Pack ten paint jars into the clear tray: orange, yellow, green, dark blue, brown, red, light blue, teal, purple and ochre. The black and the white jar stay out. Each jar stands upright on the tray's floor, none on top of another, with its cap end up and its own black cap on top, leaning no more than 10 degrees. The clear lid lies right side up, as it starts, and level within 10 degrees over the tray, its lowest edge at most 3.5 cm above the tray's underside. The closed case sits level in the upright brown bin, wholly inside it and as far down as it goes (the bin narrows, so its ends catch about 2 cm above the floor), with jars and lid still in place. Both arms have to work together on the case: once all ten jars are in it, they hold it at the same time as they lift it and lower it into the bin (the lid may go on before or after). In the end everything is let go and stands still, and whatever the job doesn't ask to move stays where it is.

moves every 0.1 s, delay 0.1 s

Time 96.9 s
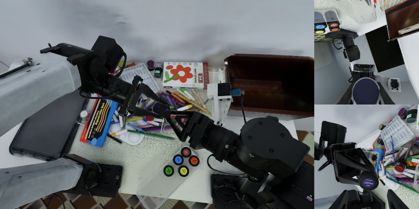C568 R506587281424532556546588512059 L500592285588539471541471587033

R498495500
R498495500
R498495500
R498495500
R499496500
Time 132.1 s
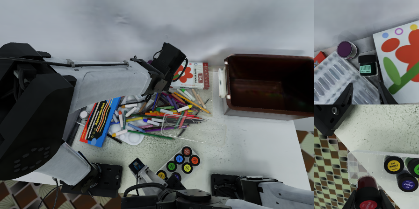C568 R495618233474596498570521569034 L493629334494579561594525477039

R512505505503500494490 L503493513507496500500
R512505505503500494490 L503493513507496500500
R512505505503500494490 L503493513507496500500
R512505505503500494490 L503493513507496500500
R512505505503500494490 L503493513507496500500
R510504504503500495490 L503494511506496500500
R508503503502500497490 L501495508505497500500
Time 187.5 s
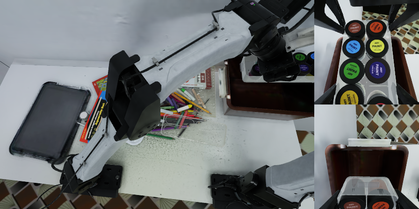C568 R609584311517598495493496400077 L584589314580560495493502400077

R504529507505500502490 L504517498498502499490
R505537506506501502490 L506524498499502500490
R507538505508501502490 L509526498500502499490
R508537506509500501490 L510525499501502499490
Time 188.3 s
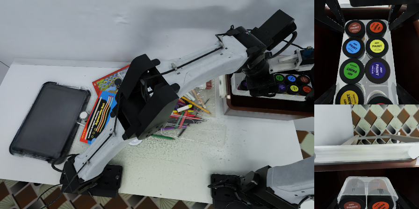C568 R609609308506600494489494401077 L585612311573568491488499401077

R506541510508498503490 L510528503500498500490
R504539508506497504490 L508527503498498501490
R501538506503497505490 L505528502497497502490
R499528506502497504490 L503519502496497501490
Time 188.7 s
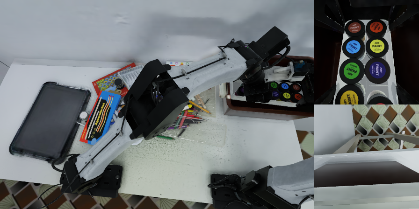C568 R611620307504600496488496401077 L587622311571570492487501401077

R499518506503497503490 L502510503497497500490
R498510504503498502490 L502502502497498499490
R498508504503498502490 L502500501497498499490
R498507503502498502514 L502500501497498499514
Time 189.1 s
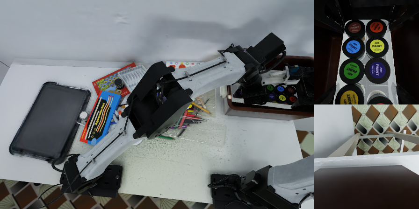C568 R612624308503600496488496401077 L587626311569571492487501401077

R498506503502498502510 L502499501497498499510
R497506502502498502508 L502499501497499499508
R495506499500498502500 L503499499
R493501495498498504500 L498499495499503500500
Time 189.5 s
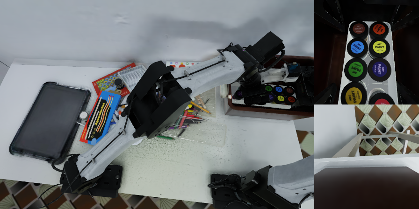C568 R612625309503600499489500401087 L587625312570571493492498400088

R490496491496498505500 L493502492498504501500
R489475489495498505500 L479484491497504503500
R487454487494498506500 L466465490497505504500
R489435490496498504500 L457427495499505501500
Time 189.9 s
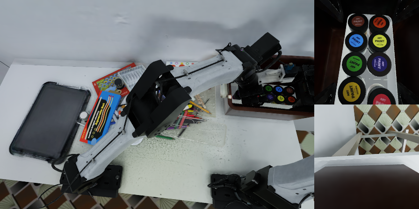C568 R613621309502600498489498401087 L583628312566574490493494400088

R489424490497498503500 L456393500502505495500
R489435491498498503500 L463395504505504492500
R489452491498497503500 L471413503505504492500
R480476487495491504507 L477451502503500497500
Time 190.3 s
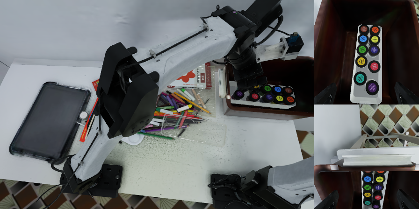C568 R615599312505600503489504401087 L571601316568573493495495400088

R472489487494485504507 L477481502500497502500
R453489491495471502505 L459492510498488506500
R438483495498460499500 L441490521498480508500
R423479495500450496500 L423479529499472508500
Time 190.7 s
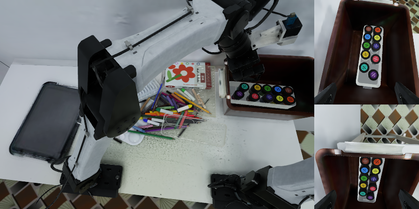C568 R609593312505600503502503400094 L562596318566575496503492400088

R420478493502447494500 L416468533502469506500
R423484489502445493500 L412469525503467505500
R428489488502445492500 L411477517502467505500
R433497486502445491500 L410487509501467506500
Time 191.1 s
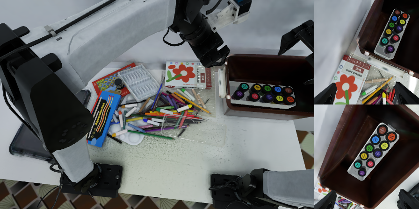C568 R583585312507599512552507415094 L534590328558580516537492408088

R436501485503445490500 L411492506502467505500
R441506483505445489500 L411497500502466505500
R444508482506445489500 L411500495503466505500
R449513481507446488500 L414502489504466505500
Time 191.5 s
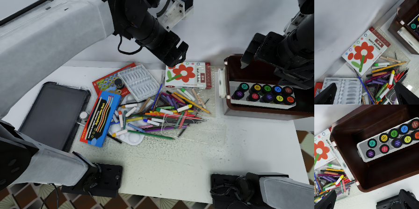C568 R558584306506597522593503462094 L500589328540585534572494431088

R451516481508446488500 L416506485504467505500
R455522479509446488500 L426507482505471504500
R458525479510445488500 L434507481505474503500
R463529479511445488500 L456502487506483502500
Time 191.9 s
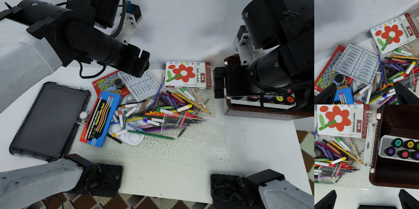C568 R544588299502595531599495509094 L477591322525586545590497456088

R465532479512445488500 L473499493506490501500
R469537478513445488500 L489497499505496501500
R471540478514445489500 L496500501503499501500
R475544478516445489500 L498500501503500502500
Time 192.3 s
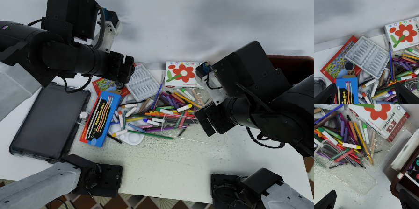C568 R533599289492592538580483558094 L468591319519584550595498468088

R477547479517445490500 L499500501503501502500
R483548479516450491500 L499500501503501502500
R487546480514455493500 L500500500503502502500
R489533486511466496500 L500500500503502501500
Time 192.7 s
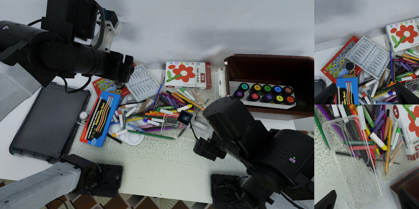C568 R529615279481588543540467585094 L468591319518584551595498469088

R490522491508476498500 L500500500503502501500
R489511497503485498500 L500500500503502501500
R490510499498490497500 L500499500503502501500
R493511498495493496500 L500499500503502501500
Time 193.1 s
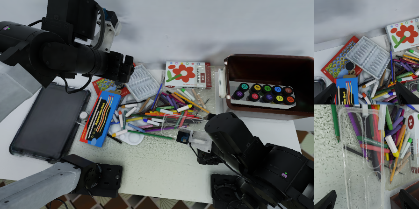C568 R529621277476585546522459588094 L468592319518584551595498470088

R495511497494495496500 L500499500502502502500
R493504497497495499500 L500499500502502502500
R492500498499496501500 L500499500502502502500
R492499498500496502500 L500499500502502502500
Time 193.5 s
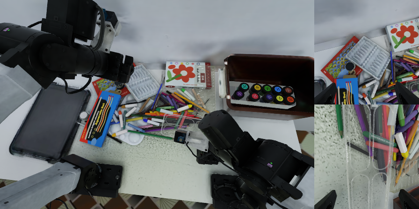C568 R529624276480589541518462591094 L468592319518584551595498470088

R493500498499496502500 L500499500502502501500
R494500498499496502500 L500499500502502501500
R494501498499496502500
R493501497499496502500
R493500497499496502500
R493501497499496502500
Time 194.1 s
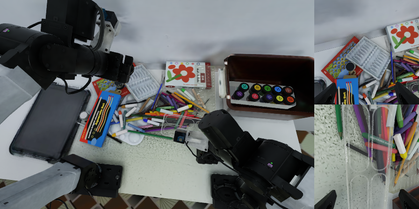C568 R529624277480589541518462591094 L468591319518584552595499469088

R493501497499496501500
R493501497499496501500
R494501497499496501500
R494501497499496501500
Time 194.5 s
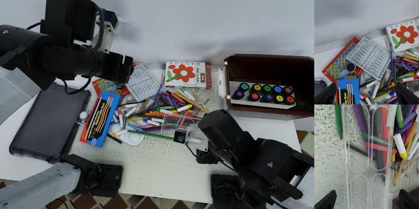C568 R529624277480589541518462591094 L468591319518583552595500468088

R494501498499496502500
R494501497499496502500
R494501497499496501500
R494501497499496501500
R494501497499496501500
R494501497499496501500
R494501497499496501500
R494501497499496501500
R495501497499497501500
R494501497499496501500
R495501497499497501500
R495501497499497501500
R493500500497499500500
R492499503496501499500
R491506503492501495500
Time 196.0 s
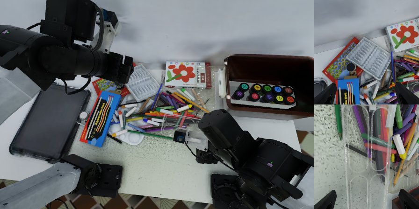C568 R528623277480589541518462591094 L468591319518583552595500468088

R492514501488500491500
R494518501488500491500
R495515502490500492500
R497513504491501494500
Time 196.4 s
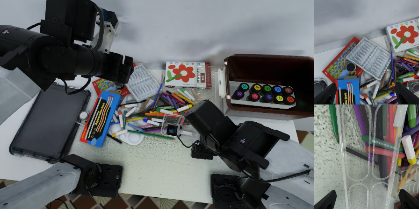C568 R526628279491595530516472595094 L468591319518583552595500468088

R498516505490502493500
R501517501491502493500
R502516497492501494500
R501510496495500497478
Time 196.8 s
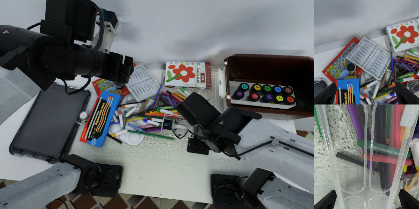C568 R526632281498597523517478596094 L468591319518583552595500468088

R501506496496500498478
R500504496497500499487
R500504495497499499491
R500504495497499499491
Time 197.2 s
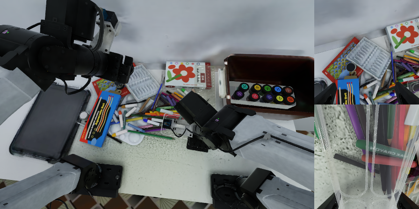C568 R526632282499598522517478596081 L468591319518583552595500468088

R500504495497499499491
R503503492496500498490
R506502488494500497490
R508488484493501495490
R509474480492501494490
R502455482495500497490
